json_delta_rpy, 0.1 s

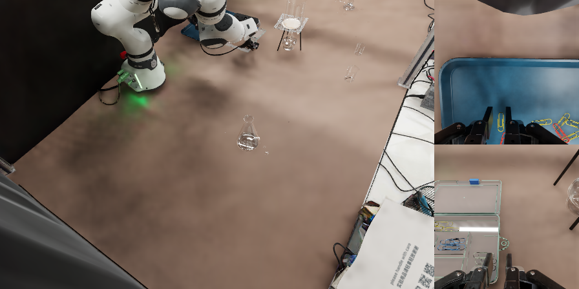R 289 -104 23, 0 65 -76, 100 1 0, 20. L -42 -86 30, 1 0 -100, 7 100 0, 20. Camera 845 -1142 900, -36 44 -82, 83 55 -7

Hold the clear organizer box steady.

{"right": {"position": {"x": -0.7, "y": 0.0, "z": -0.1}, "grip": 0.00}, "left": {"position": {"x": 0.1, "y": -0.3, "z": -4.2}, "rotation": {"roll": 0.2, "pitch": 0.1, "yaw": -0.1}, "grip": 0.23}}
